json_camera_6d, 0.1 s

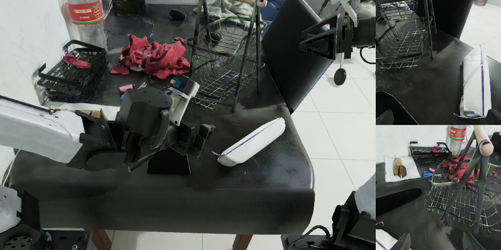R 275 -199 590, -87 -3 50, 39 -66 64, 55. L 13 -11 575, 58 -25 77, 78 45 -44, 95. Camera 560, 1 -71 -70
{"right": {"position": [0.275, -0.199, 0.590], "rotation": [-0.308, -0.748, -0.588, 0.390, -0.662, 0.640], "gripper": 0.055}, "left": {"position": [0.013, -0.011, 0.575], "rotation": [0.241, -0.855, -0.459, 0.776, 0.454, -0.438], "gripper": 0.095}}

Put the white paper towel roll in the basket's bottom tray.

{"right": {"position": [0.273, -0.195, 0.585], "rotation": [-0.291, -0.768, -0.571, 0.391, -0.640, 0.662], "gripper": 0.056}, "left": {"position": [0.013, -0.010, 0.575], "rotation": [0.243, -0.855, -0.458, 0.776, 0.455, -0.438], "gripper": 0.095}}
